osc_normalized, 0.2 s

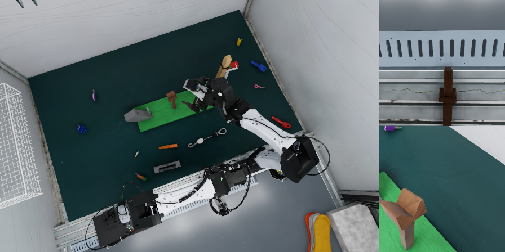R 357 -115 195, 68 57 -47, 70 -69 18, 91. L -23 -82 78, -6 -2 -100, 1 100 -2, 32. Camera 9 12 1093, 23 -8 -97, -34 -94 0

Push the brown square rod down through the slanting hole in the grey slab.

[0.000, 0.000, 0.000, 0.000, 0.000, 0.000, -1.00, -0.060, 0.016, -0.092, 0.000, -0.003, -0.014, 0.30]
